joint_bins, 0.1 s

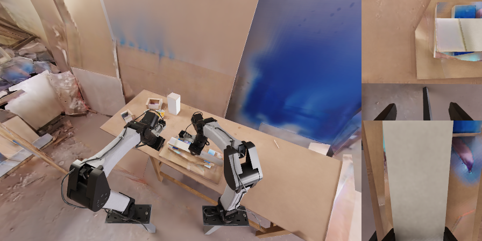R joints 19 96 73 -60 -9 -42, 295 -94 103, 4 19 -98, 88 -47 -6, 45. L joints -21 82 69 -54 3 6, 304 111 156, 32 -17 -93, -46 -89 0, 59. Camera -129 -34 835, 66 2 -75, 2 -100 -1

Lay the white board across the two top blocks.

128 129 127 130 128 129 113 128 128 128 128 128 128 165
